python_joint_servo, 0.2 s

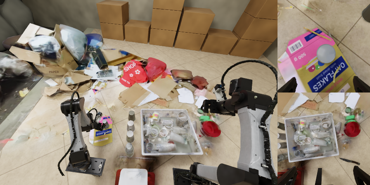R joints -13 76 97 -83 -5 -11, 275 -357 614, 48 -2 -88, -1 -100 1, 93. L joints 21 141 39 42 20 29, 347 382 138, 56 -15 -81, -24 -97 2, 93. Camera -114 11 1104, 68 5 -73, 11 -99 3
right.servo_j([-0.225, 1.326, 1.695, -1.441, -0.093, -0.190])
right.gripper.move(0.093)
left.servo_j([0.366, 2.467, 0.686, 0.734, 0.355, 0.505])
left.gripper.move(0.093)

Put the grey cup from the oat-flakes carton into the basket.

left.servo_j([0.378, 2.518, 0.655, 0.865, 0.392, 0.526])
